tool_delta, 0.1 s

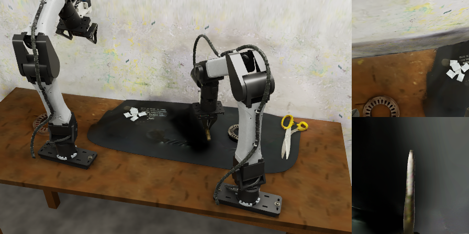R 109 842 1024, -1 100 3, 99 0 13, 12. L -332 591 1210, 13 89 44, 95 1 -30, 93. Camera 905, 0 61 79, 100 0 0

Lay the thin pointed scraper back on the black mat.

R519528460499538515488 L500500500
